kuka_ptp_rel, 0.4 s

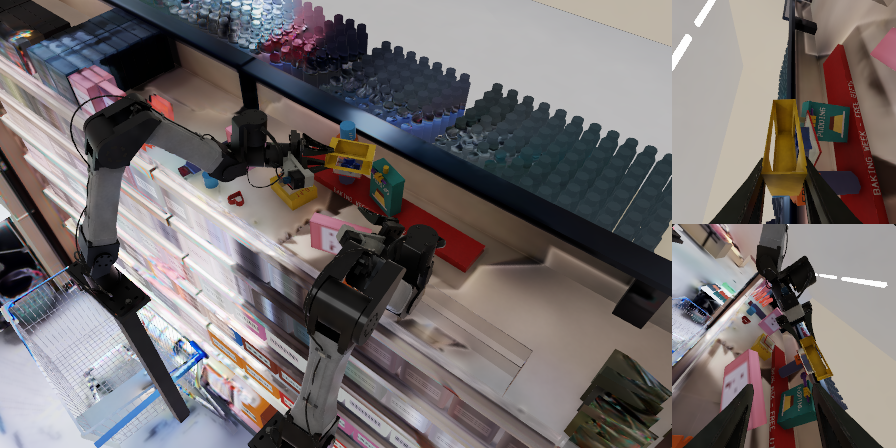R joints 6 111 50 52 -72 -59, 391 -97 192, 20 98 -5, 62 -9 78, 62. L joints -17 113 61 43 29 83, 492 65 210, 68 -72 -12, -22 -5 -97, 36. Camera -190 -532 1023, 50 42 -75, 64 -77 0

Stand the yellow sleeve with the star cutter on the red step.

R: PTP_REL {A1 0.77, A2 3.00, A3 0.40, A4 7.91, A5 0.20, A6 -5.21}
L: PTP_REL {A1 2.46, A2 -4.32, A3 -4.88, A4 -5.79, A5 12.33, A6 1.95}
L: GRIP(0.0)
